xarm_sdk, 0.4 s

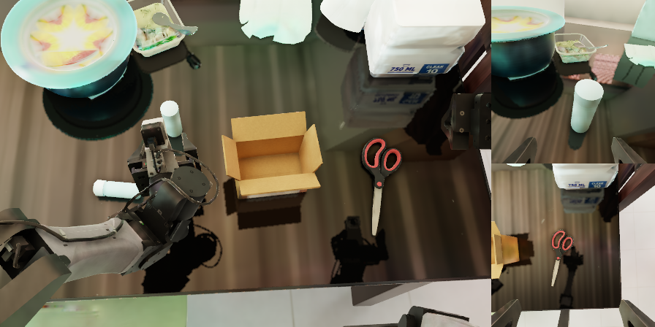R 273 -359 301, 45 -1 -89, -4 -100 0, 91. L 363 93 84, 94 9 -33, 12 -99 8, 68. Camera -4 -4 858, 38 -5 -92, -6 -100 4
right.set_servo_cartesian([272.9, -359.2, 301.4, -179.8, -26.7, -2.2])
right.set_gripper_position(842)
left.set_servo_cartesian([363.1, 93.3, 84.1, 167.0, -70.5, 19.3])
left.set_gripper_position(626)

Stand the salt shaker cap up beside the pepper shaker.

right.set_gripper_position(850)
left.set_servo_cartesian([327.8, 124.2, 100.3, 161.1, -54.1, 38.9])
left.set_gripper_position(631)
